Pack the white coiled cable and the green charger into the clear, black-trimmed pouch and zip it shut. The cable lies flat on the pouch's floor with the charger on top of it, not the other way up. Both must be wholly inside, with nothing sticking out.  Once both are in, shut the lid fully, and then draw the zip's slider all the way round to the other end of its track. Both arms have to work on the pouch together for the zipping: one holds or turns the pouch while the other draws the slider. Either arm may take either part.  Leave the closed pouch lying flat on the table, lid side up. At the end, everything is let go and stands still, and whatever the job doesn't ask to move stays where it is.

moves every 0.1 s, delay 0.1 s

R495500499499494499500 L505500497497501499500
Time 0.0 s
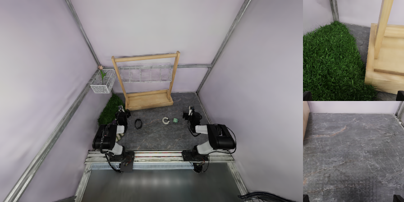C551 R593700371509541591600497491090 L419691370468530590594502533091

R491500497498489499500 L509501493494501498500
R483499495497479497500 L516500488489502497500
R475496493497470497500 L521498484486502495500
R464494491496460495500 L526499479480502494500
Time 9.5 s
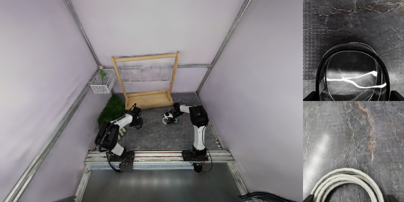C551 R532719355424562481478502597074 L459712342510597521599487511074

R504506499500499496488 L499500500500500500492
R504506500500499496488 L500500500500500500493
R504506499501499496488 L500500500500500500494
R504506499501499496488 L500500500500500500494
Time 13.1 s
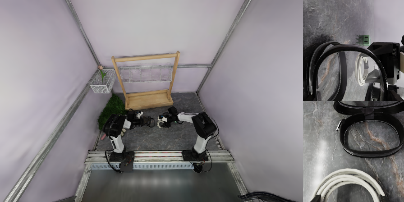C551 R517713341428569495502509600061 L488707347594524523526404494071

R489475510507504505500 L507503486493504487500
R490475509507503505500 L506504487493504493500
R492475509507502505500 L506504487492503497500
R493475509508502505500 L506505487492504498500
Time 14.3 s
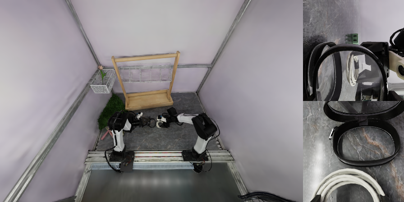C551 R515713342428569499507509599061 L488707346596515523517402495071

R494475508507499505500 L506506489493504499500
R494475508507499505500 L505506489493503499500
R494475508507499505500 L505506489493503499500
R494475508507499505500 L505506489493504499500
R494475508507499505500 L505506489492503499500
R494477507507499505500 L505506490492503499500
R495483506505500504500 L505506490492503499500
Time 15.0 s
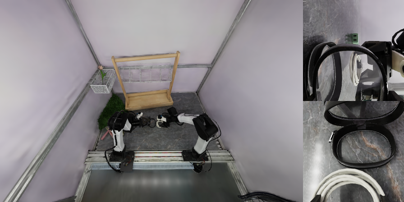C551 R515709343426568501507505600061 L488707346596515523516402495071

R496490505503500503500 L505506490492503499500
R496495504 L505506489493503499500
R496495503 L505506490493503499500
R496495503 L505506489493504499500
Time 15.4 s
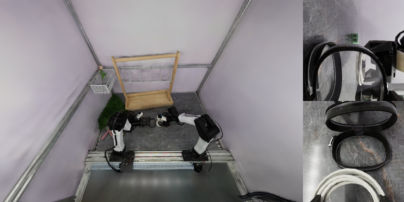C551 R515708343426567502507504600061 L488707346596515523516401495071

R497495503 L505506490492504499500
R497495503 L505506490492503499500
R497495503 L505506490492503499500
R497495503 L505506490492503499500
R489497505 L503502495496502500500
R480498506 L500498500500500500500
R467501509 L500498500
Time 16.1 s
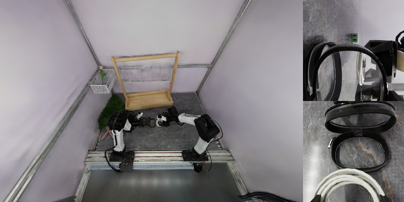C551 R514707343425566503506503600061 L488707346596515523516401495071

R458507511 L500498500
R459516512 L501498499
R463518512498503498500 L501498499
R474521512499504498500 L501498499
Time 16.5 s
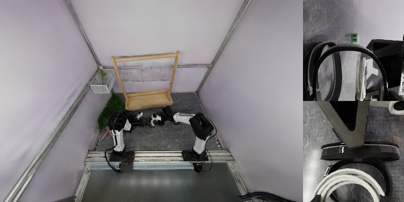C551 R499707345424565501503502600061 L488707346596515523516401495071

R482524511499504498500 L501498499
R491526509499503498500 L501498499
R496526507499503498500 L500498499
R498522506 L500498500
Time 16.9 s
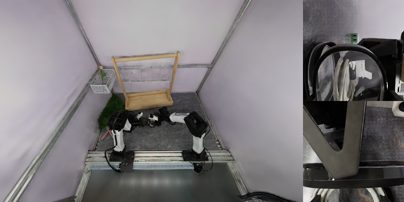C551 R495712346424565501504503600061 L488707346596515523516401495071

R498518506 L500498499
R499517504 L501498499
R501518502 L501498499
R501517501 L501498499
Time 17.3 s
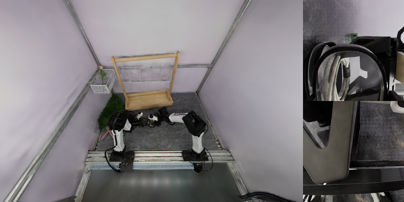C551 R494713348424564502505502600061 L488707346596515523516401495071

R502516500 L500498500
R502517500 L500498500
R502517500499501498500 L500498500
R503517499498501498500 L501498499
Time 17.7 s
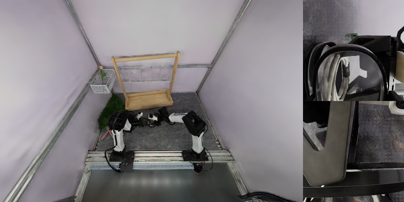C551 R494713348423564503505501600061 L488707346596515523516401495071

R503517499498501497500 L501498499
R503517498498501497500 L501498499
R503517498498501497500 L500498500
R503517498498501497500 L500498500
R503517498498501497500 L500498500
R503517498498501497500 L501498499
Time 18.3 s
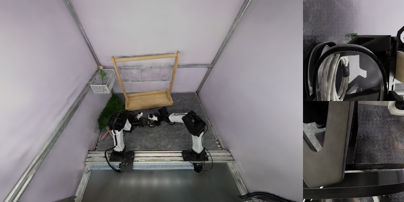C551 R493713348423564503505501600061 L488707346596515523516401495071

R504515498498501497500 L501498499
R503510498 L500498500
R504510498498501498500 L500498500
R504510498498501498500 L500498500
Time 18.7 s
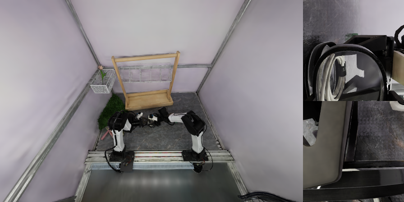C551 R493715348423564503505501600061 L488707346596515523516401495071

R504510498498501498500 L501498499
R504510498498501497500 L501498499
R504510498498501497500 L500498500
R504510498498501497500 L500498500
R504510498498501497500 L500498500
R504510498498501497500 L501498499
R504510498498501497500 L501498499
R504510498498501497500 L500498499
R504510498498501497500 L500498500
R503510498498501498500 L500498500
R503509498498501498514 L501498499
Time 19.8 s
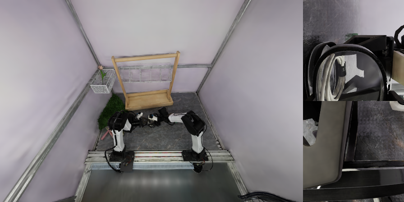C551 R493715348423564503505501600061 L488707346596515523516401495071

R504509498498501497509 L501498499
R503506498499501498505 L500498500
R503502499 L500498500
R506493498 L500498500
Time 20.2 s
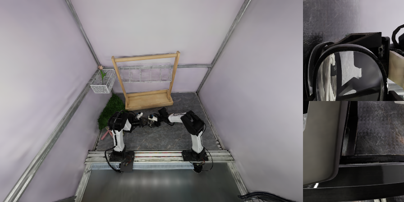C551 R494716348424565503506501600070 L488707346596515523516401495071

R510484498 L501498499
R526473499 L501498499
R542463499 L500498500
R562459501500501502500
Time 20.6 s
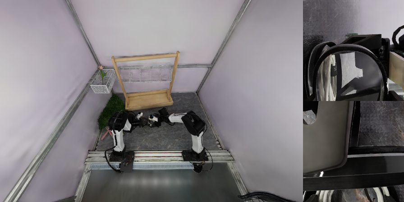C551 R497716347426567503507504600070 L488707346596515523516401495071

R573459502502501505500 L500498500
R579468498502502509500 L501498499
R579475494503503512500 L501498499
R577478493504503515500
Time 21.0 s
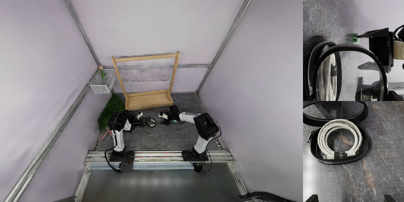C551 R526709350426566511518505598070 L488707346596515523516401495071

R574477495506503516500
R571475497508503517500 L500498500
R569474495508502517500
R558475493508501516500
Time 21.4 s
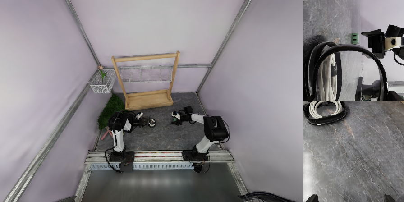C551 R554708352422558522531505595070 L488707346596515522517401495071

R548476492507500515500
R533479494506498513500
R525479494506498511500
R515480494505498510500
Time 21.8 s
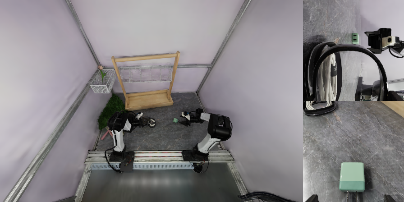C551 R569706351419552527534504594070 L488707346596515522517401495071

R511480495505499509500
R504481497504499508500
R500482499503500507500
R498482500503500507500
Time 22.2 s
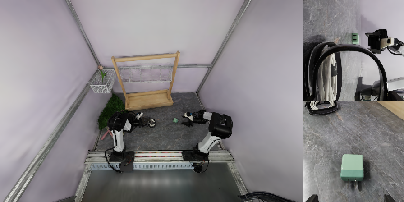C551 R573706350417548527532503595070 L488707346596515522517401496071

R498483501503500506500
R499483502502501506500
R499483502502501506500
R499483502502501506500
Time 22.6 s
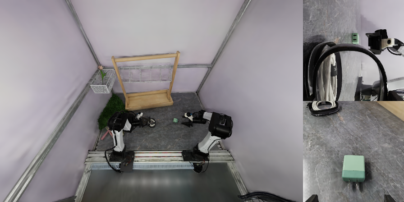C551 R573705349416548526532503595070 L488707346596515522516401496071

R499483502502501506500
R499483503502501506500
R499483503502501506500
R499484503502501506500
R499484502502501506500
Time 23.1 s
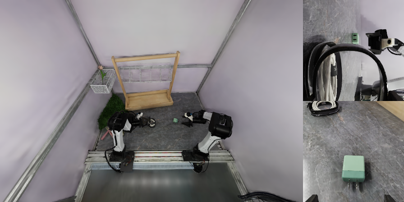C551 R573705349416548526532503595070 L488707346596515522516401496071

R499484502502501506500
R499484502502501506500
R499484502502501506500
R499484502502501506500
R499486502502501505500
R499487501501501504500
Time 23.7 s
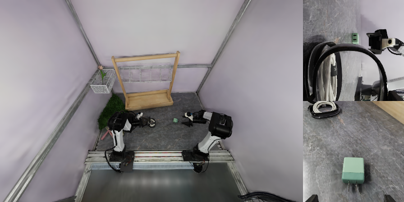C551 R573704350416546527532503595070 L488707346596515522516401496071

R500488501501501504500
R500488501501501504500
R500488502502501504500
R500489502502501504500
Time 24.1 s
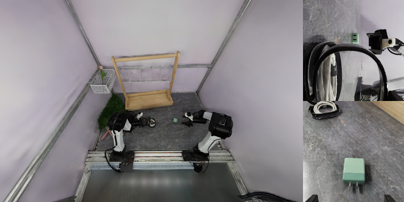C551 R573704349415546526532503595070 L488707346596515522516401496071

R500489502502501503500
R500489502501501503500
R500489502501501503500
R490487502501500502500
R480485501501498501500
R462483501500496498500
R448481499500494496500
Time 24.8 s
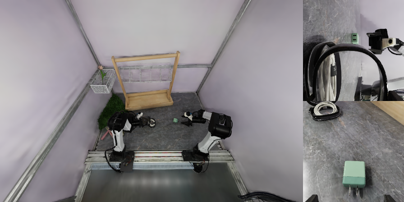C551 R568703350415546524529504596070 L488707346596515522516401496071

R434486500500493493500
R428492502500494491500
R424499504499495490500
R425502508500497490500
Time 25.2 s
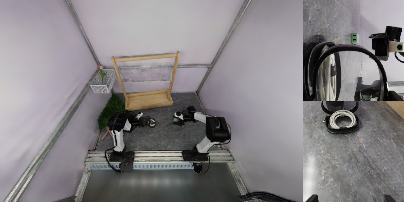C551 R542702346416554509513504599070 L488707346596515522516401496071

R431501511501499491500
R435500515502500492500
R446499517503502493500
R455497516503502495500
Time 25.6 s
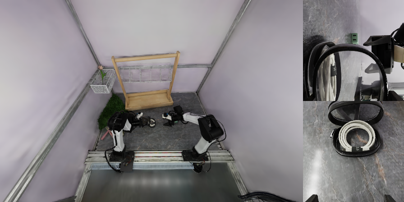C551 R520705345421562500505506600070 L488707346596515522516401496071

R467495514503502496500
R474494513503502497500
R481493511503502498500
R485493509503502499500
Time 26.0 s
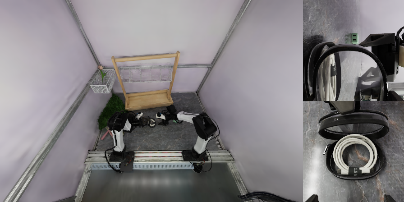C551 R511706346425566500505505600070 L488707346596515522516401496071

R491493508503502500500
R494492508503501501500
R496491508503501502500
R496491508503501502500
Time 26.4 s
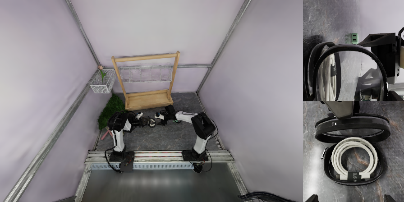C551 R509707347426567500506506600070 L488707346596515522516401496071

R496490507503501502500
R496490508504501502500
R496490507504501502500
R496490508504501502500
R496490507504501502500
R496490507504501502500
R496490507504500502500
R496490507504500502500
R496490507504500502500
R496490507504500502500
R496490507504500502500
R496491507503500502500
R497493505503500502500
R498495503
R499496502
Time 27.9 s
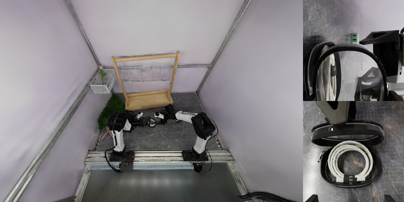C551 R509705348425566502506504600070 L488707346596515522516401496071

R499497501
R499497501
R499497501
R499497501
R499497501
R499497501
R491500500
R482503500
R470508500
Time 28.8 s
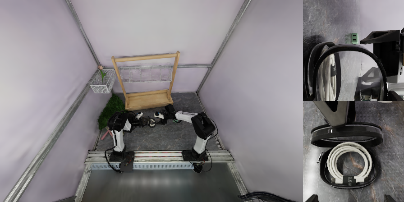C551 R507705348425566502505503600070 L488707346596515522516401496071

R462512501
R467516503
R474517505500503500500
R485516506501504500500
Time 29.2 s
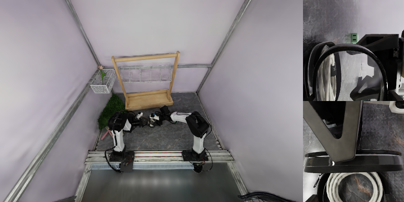C551 R496711346425566500503504600070 L488707346596515522516401496071

R492515507501503501500
R495512506501503501500
R497511504
R499510502
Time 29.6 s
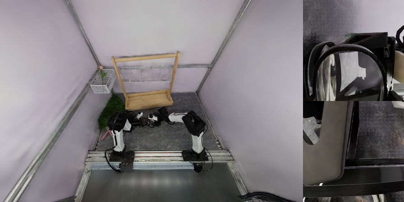C551 R494714348425566502505503600070 L488707346596515522516401496071

R499509500
R500508499
R501507498
R501507497
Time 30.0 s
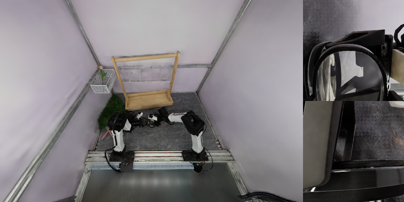C551 R493715349424565503506502600070 L488707346596515522516401496071

R502507497
R502507497
R502507497
R502507496
R502507496
R502507496
R502507496
R502507496
R502507497
R502505498
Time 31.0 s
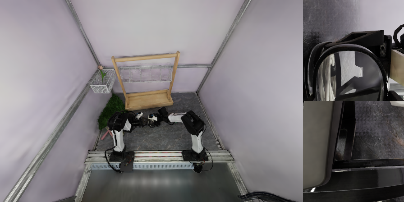C551 R494716349425566503506502600070 L488707346596515522516401496071

R501503499
R501503499
R501503499
R501502499
R501502499
R501503499
R501503499
R501503499
R501503499
R501502499
R501502499
R502503499
R502502499500500500495
R501502499500500499495
R501502499499500499492
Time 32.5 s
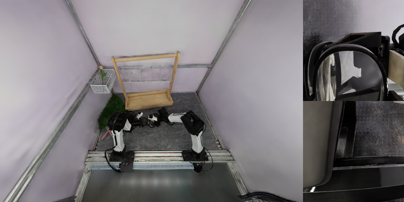C551 R494716349424565503506502600066 L488707346596515522516401496071

R501502499499500499492
R501501499499500500492
R501501499499500500492
R501501499499500500495
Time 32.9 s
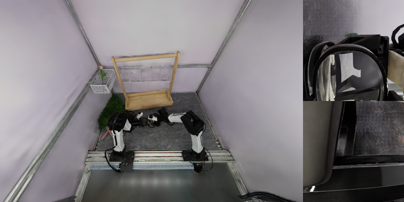C551 R494717348424565503506502600061 L488707346596515522516401495071

R501501499499500500495
R503501499499500500506
R505501499
R505501499
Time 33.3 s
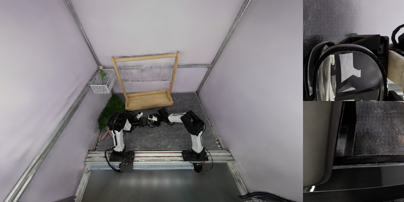C551 R494717348424565503506502600061 L488707346596515522516401495071

R506502498
R506502498
R506503497
R506503497
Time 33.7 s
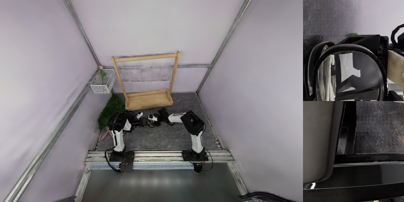C551 R494716348424564503506502600061 L488707346596515522516401495071

R506503497
R506503497
R506503497
R505503496
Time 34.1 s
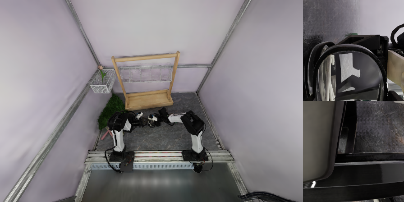C551 R494716348423564503506502600061 L488707346596515522516401495071

R505503497
R505503497
R505503497499500497500
R505503496498500497500
R505503497
R505503497
R505502497
R505502497
R505502497
R505502497
R505502497
R505502497
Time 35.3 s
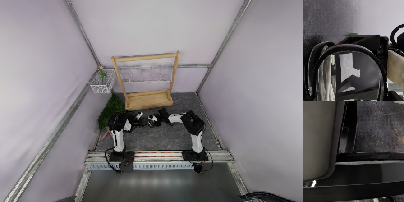C551 R494716348423564503506502600061 L488707346596515522516401495071

R504502498
R503502499
R502502499
R502502500
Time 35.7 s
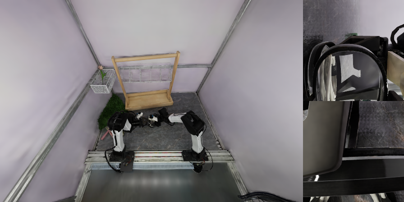C551 R494717348424565503505502600061 L488707346596515522516401495071

R502502500
R502501500
R503501500
R503500500499500500514
R503500500500500500508
R502500500
